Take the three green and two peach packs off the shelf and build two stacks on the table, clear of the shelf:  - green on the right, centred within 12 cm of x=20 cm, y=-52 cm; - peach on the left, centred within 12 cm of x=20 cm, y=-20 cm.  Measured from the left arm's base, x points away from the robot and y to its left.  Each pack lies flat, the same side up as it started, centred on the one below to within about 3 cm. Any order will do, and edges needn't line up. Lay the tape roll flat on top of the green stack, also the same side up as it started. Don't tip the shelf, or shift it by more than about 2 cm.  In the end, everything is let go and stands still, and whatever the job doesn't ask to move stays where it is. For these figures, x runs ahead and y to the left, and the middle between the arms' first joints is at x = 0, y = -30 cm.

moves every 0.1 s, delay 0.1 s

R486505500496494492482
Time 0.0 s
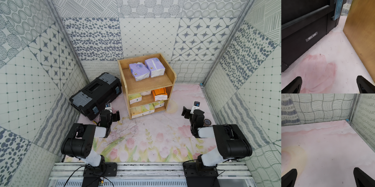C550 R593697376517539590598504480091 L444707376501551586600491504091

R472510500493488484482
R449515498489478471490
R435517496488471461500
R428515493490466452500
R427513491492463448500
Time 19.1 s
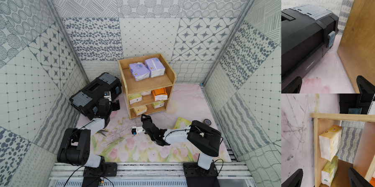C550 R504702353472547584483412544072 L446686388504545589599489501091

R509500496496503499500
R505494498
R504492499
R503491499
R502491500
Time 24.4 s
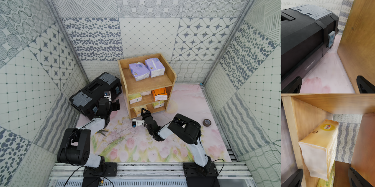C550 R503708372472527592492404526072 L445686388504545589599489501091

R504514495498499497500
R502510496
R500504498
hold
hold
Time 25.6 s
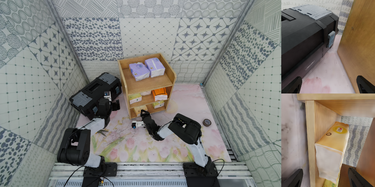C550 R502712371472537589486407534072 L445686388504545589599489501091

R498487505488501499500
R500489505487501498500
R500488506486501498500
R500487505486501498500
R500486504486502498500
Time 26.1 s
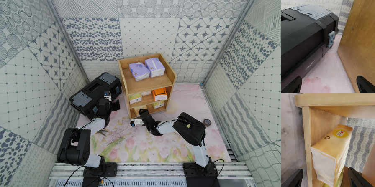C550 R500711372474550582482414547072 L445686388504545589599489501091

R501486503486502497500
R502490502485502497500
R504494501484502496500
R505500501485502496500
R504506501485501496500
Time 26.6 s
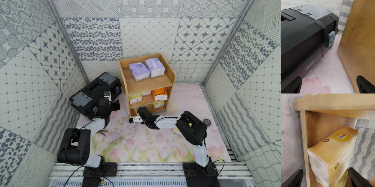C550 R499709373477564573478423560072 L445686388504545589599489501091

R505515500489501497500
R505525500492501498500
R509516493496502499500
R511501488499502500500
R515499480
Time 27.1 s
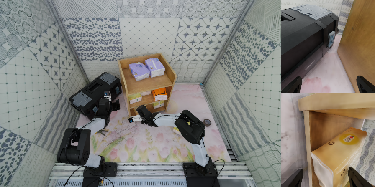C550 R499713374478569569477428565072 L445686388504545589599489501091

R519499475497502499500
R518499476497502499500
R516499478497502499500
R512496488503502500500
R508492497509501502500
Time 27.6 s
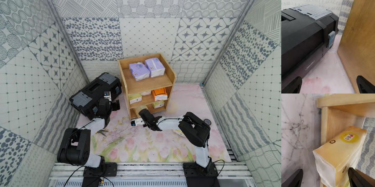C550 R503712367478569569478427565072 L445686388504545589599489501091

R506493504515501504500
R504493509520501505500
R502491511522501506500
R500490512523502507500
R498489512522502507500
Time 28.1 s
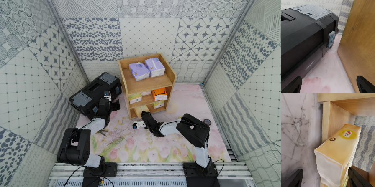C550 R505713367474554580481416551072 L445686388504545589599489501091

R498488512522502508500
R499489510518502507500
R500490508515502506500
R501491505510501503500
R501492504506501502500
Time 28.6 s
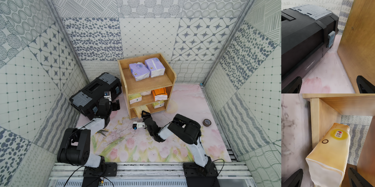C550 R504713370471534590488406531072 L445686388504545589599489501091

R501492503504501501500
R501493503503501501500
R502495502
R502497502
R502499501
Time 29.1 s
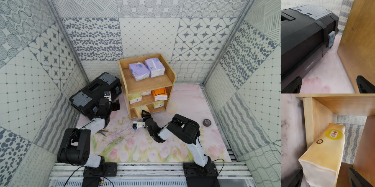C550 R504711370471529591489404527072 L445686388504545589599489501091

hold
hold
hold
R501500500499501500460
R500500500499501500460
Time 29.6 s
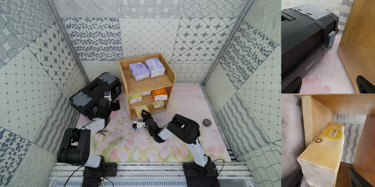C550 R504711371471529591489404527063 L445686388504545589599489501091

R500500500499500500465
R500499501500500501479
R499498501500500501481
R499498500500500501481
R499498500500500501481
R499498500
R499498501
R499498501
R499498501
R500481498504500503490
R501465495508500505490
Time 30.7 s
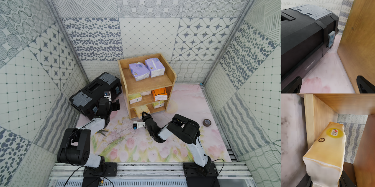C550 R504712370472530591489405528038 L445686388504545589599489501091

R512461474508500506490
R519458456509500507490
R528464436508500506490
R532469428507501507490
R518475426503496504490
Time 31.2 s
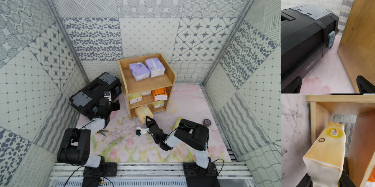C550 R510705357470526592489404524038 L445686388504545589599489501091

R500478428500490502490
R461481445495480500490
R435491458491471495490
R431513472490472491490
R436529474490474491490
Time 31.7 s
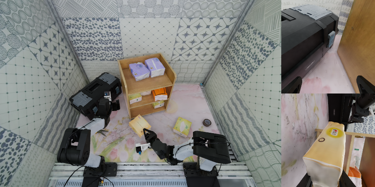C550 R502696329449528581485404523038 L445686388504545589599489501091

R463544478493482490490
R485548483495488491490
R495533491498493496490
R496518495500496501490
R495506497501497503490
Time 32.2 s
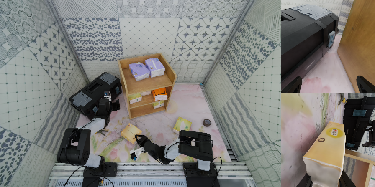C550 R491711324440541569471409529038 L445686388504545589599489501091

R495499498502498503490
R496496499502498503490
R497497498501498502490
R498499498
R498500498
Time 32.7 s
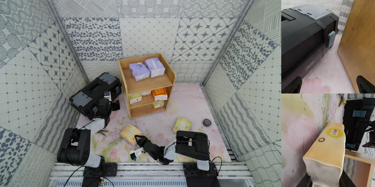C550 R491712324439540569472408528038 L445686388504545589599489501091

R498500498
hold
hold
hold
hold
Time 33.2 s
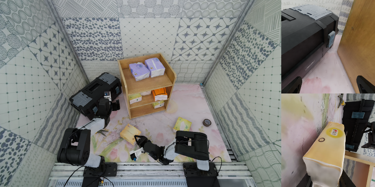C550 R490712324438539568472408527038 L445686388504545589599489501091

hold
R500501500500500500536
R500501500500500500536
R501501500500500500524
R501502500
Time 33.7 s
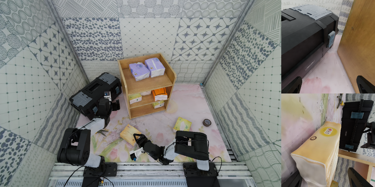C550 R490712324437538568473408527072 L445686388504545589599489501091

R501502500
R501502500
R499496502497501498500
R497490504495501496500
R496488505493501494500
R494483505491501495500
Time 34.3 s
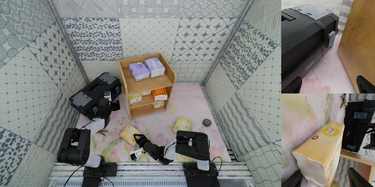C550 R490712323439542567469409529072 L445686388504545589599489501091

R507490496492502494500
R522499486493503493500
R532496477495503494500
R537490472497502495500
R540485509503512501500
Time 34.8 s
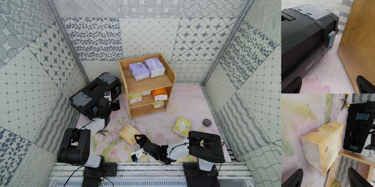C550 R493709320440549564465413534072 L445686388504545589599489501091

R543483547509521505500
R554488578513531507500
R560485588516534509500
R565481583519534510500
R567476578521534510500
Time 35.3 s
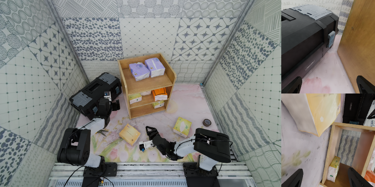C550 R514706337460540582477409534072 L445686388504545589599489501091

R562473574523532511500
R555471572524530511500
R542473554520522509500
R529471537517515508500
R514472519513508507500
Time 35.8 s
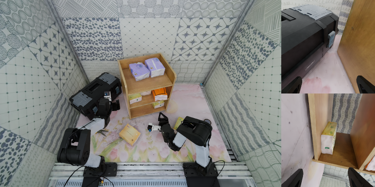C550 R537705363493520598493402520072 L445686388504545589599489501091

R505480510509504505500
R502487506505503503500
R502491506503503502500
R502493505503503502500
R502493505502503502500
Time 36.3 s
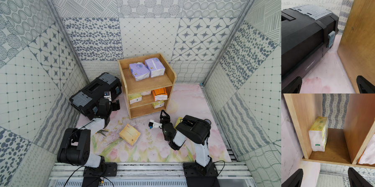C550 R539701366495512599497401512072 L445686388504545589599489501091

R502495504502502501500
R502498503
R502499502
hold
hold
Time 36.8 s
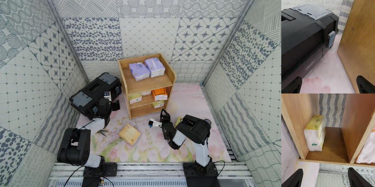C550 R539699367497510599498401510072 L445686388504545589599489501091

hold
hold
R497502506499499500460
R494504512499498499460
R493506517499499499460
R493510517498498497467
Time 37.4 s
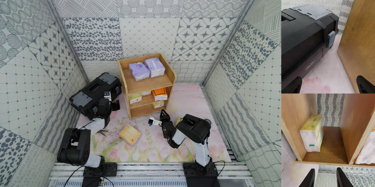C550 R539698370499508600500400508028 L445686388504545589599489501091

R493511517498498497476
R493509518498498497500
R491508525499499497500
R489508530499499497500
R489509536500499497500
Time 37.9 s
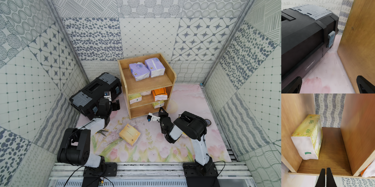C550 R537699379501506600500400506000 L445686388504545589599489501091

R489511537499499497500
R489511537499499497500
R488510537499499497500
R488510532499498497500
R490511526498498497500
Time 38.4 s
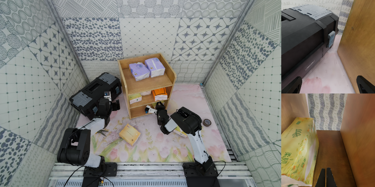C550 R535699395504502600501400502000 L445686388504545589599489501091

R493513513493498498500
R495514504488498499500
R496515499484497500500
R495511499483497502500
R496511499482498502500
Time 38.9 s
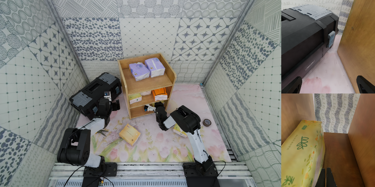C550 R534703400505510599499401510000 L445686388504545589599489501091

R498517498480499501500
R499519498482500500500
R501520497484500500500
R501518496487499499500
R501516495490499499500
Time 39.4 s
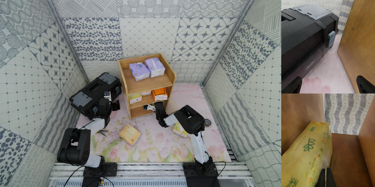C550 R533705401505525597501403525000 L445686388504545589599489501091

R501515494491499498500
R501515494492499498500
R501515494492498498500
R501515494492498498500
R501514494493498498500
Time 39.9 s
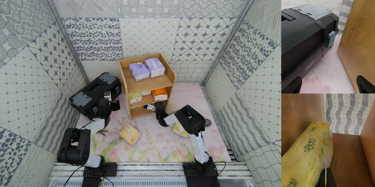C550 R533706401505527596502404527000 L445686388504545589599489501091

R501514494493499497500
R501514494494499497500
R501513494495499497500
R501512495496499497500
R501511496496499498500
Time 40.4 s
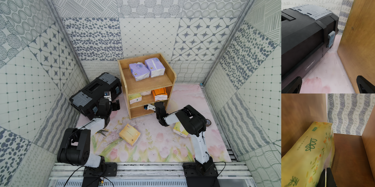C550 R533706401505529596502404529000 L445686388504545589599489501091

R501511496497499498500
R504513482495500497500
R507515469494501496500
R510515460493501496500
R509515457493501496500
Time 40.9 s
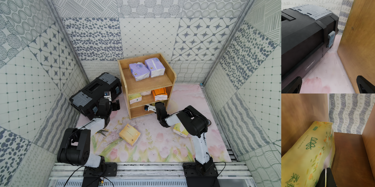C550 R534706396504531595502405531000 L445686388504545589599489501091

R508515462493502496500
R507515467494502496500
R504501481495502497500
R502486492497501498500
R501479498497501498500
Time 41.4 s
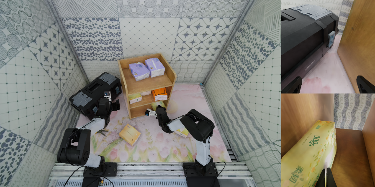C550 R536706385505536593501407536000 L445686388504545589599489501091

R499474501
R502476490
R505478478504501502500
R509478464505501503500
R511475457506502503500
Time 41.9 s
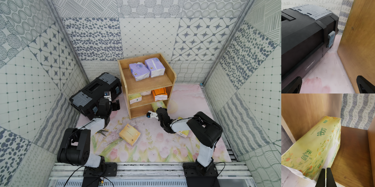C550 R539705378506544590495410544000 L445686388504545589599489501091

R507472469507502505500
R502467484509503508500
R498466500511503509500
R497470506511504508500
R496474508511503507500
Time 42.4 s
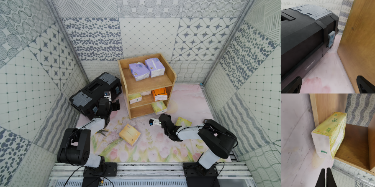C550 R542703365505547588493412547000 L445686388504545589599489501091

R495474509511503507500
R494474509511503507500
R494473509511503508500
R494474510511502508500
R494476509510502508500
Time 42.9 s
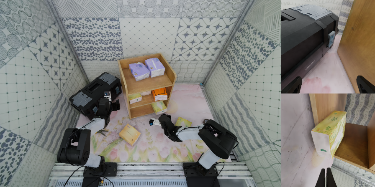C550 R542703364506546588493412547000 L445686388504545589599489501091

R494479508508501507500
R495485506506501505500
R496490504503500503500
R496494503
R497497502
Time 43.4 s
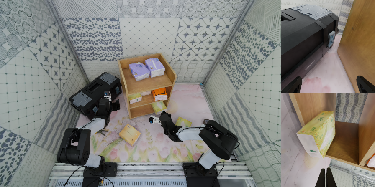C550 R542698366506539592499408540000 L445686388504545589599489501091

R497497502
R498498501
hold
hold
hold
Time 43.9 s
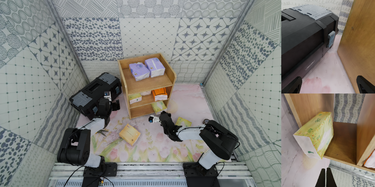C550 R541697367506539592500408539000 L445686388504545589599489501091

hold
hold
R500502500
R500502500
R500502500
R500502500
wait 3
R502512504500499500540
R503523508500498500540
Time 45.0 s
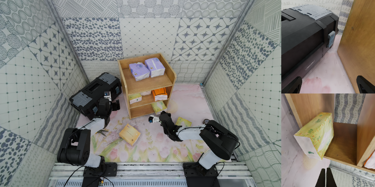C550 R541697367505539592500408539007 L445686388504545589599489501091

R502529509501498500540
R504532508502499499534
R503526506504499499526
R502521506506500500510
R500516510508500501500
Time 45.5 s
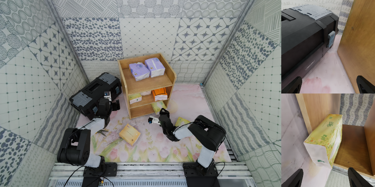C550 R540707370504539592499408539072 L445686388504545589599489501091

R498512513508500501500
R498508519507501500500
R496502525507501500500
R496497525507501501500
R498498520505501500500
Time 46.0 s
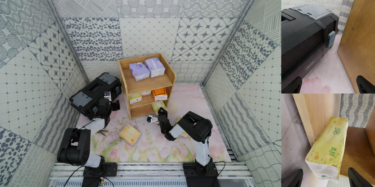C550 R538711377504532595500405532072 L445686388504545589599489501091

R500502510
R501504505
R503506501
R503506501
R503506501
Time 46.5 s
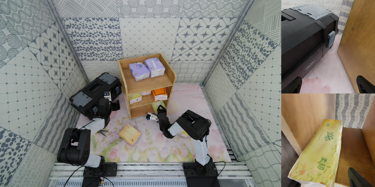C550 R537710381504529595500404529072 L445686388504545589599489501091

R503506501
R503505500
R502502500
hold
hold
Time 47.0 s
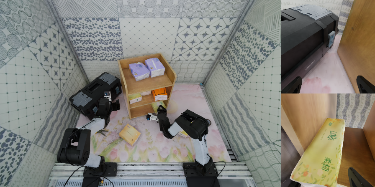C550 R538711381504529596500404529072 L445686388504545589599489501091

R501502499
R501502499
R501502499
R501502499
R501502499
R501502498
R501503498
R501502499
R501502499
R501502499
R501502499
R501502499
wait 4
R500501500500500500460
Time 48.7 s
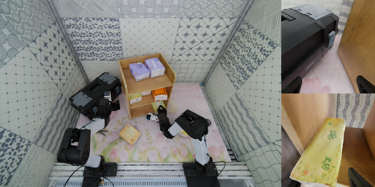C550 R538711381505529596500404529072 L445686388504545589599489501091

R500501500500500500460
R500500500500500500469
R500499500500500500481
R500499500500500500482
R500499500500500500482
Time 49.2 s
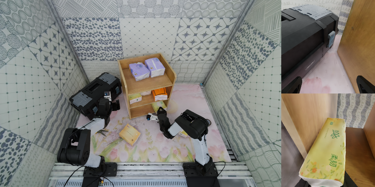C550 R538711381504529596499404529041 L445686388504545589599489501091

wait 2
R500485495504500500490
R502471489507501500490
R505466466508501501490
R507462448510502503490
R508463429510502504490
R512466421509503504490
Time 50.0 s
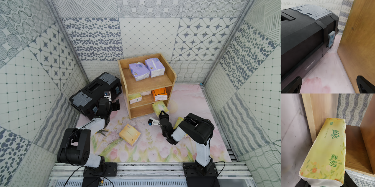C550 R541708367504529596494404529041 L445686388504545589599489501091

R509465445505505506490
R504465472501507508490
R504469493495508507490
R505479494490507503490
R512482489487507499490
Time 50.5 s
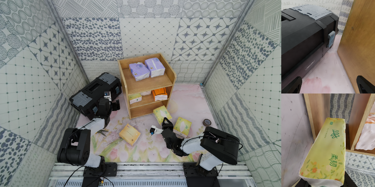C550 R542697350502528596499404528041 L445686388504545589599489501091

R519484484485507497490
R535482479487511496490
R547480475489515495490
R568488470493523495490
R586495467497530494490
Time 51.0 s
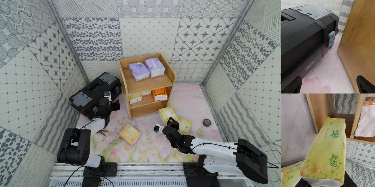C550 R551689344512542590503409542041 L445686388504545589599489501091

R584509471503531497490
R575520477508530500490
R551528485507521498490
R527523493506513498490
R507510502508507501490
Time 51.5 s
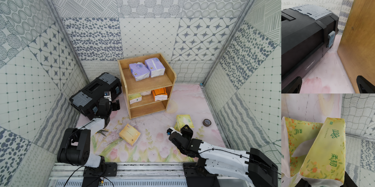C550 R576698334539543581511410543041 L445686388504545589599489501091

R499502506510505504490
R498497506509503505490
R499495504507502504490
R499494503505502502490
R500494502504502501490
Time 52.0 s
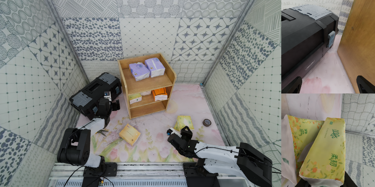C550 R576701334542540582514409538040 L445686388504545589599489501091

R501494502503502501490
R501493501503501501490
R501493501503501500490
R501494501503501500490
R501495501
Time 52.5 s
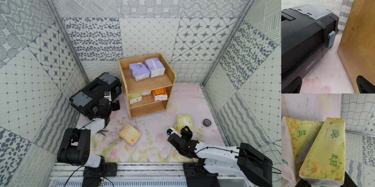C550 R576701334541540582515408537040 L445686388504545589599489501091

R501496501
R500497501
R500497501
R499498501
hold
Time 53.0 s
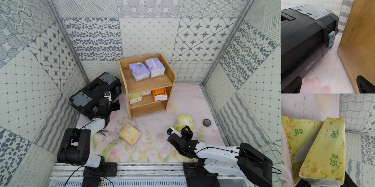C550 R576700335543538582515408535040 L445686388504545589599489501091

hold
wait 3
R499499500500500500540
R499500500500500500540
R500501500500500500538
R501502499499500500512
